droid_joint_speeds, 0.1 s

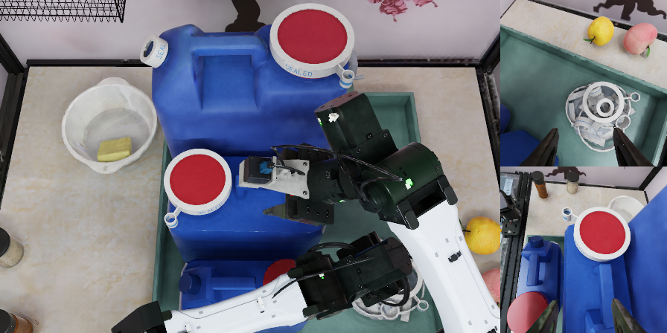R joints 31 101 130 -87 -30 -51, 274 -34 369, 13 67 -73, 99 -3 14, 53. L joints -71 125 115 -37 -9 -1, 221 -238 178, 38 -56 -73, -88 -45 -11, 56. Camera -2 -2 1076, 41 0 -91, 0 -100 0

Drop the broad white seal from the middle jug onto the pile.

[-0.01, 0.05, 0.06, 0.00, 0.00, -0.01, 0.44, -0.02, -0.24, -0.07, -0.13, -0.07, -0.07, 0.41]
